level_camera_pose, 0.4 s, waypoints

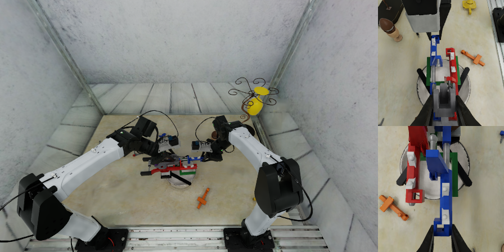R 74 646 359, -51 86 -4, -8 0 100, 22. L -72 585 331, 71 70 5, 8 -1 -100, 24. Camera 792, 0 75 66, 100 0 0
R519662340449586496492500600022 L482646333571570505508499400024

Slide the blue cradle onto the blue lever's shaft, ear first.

R515662340449586496492501600020 L482646333571570505508499400000
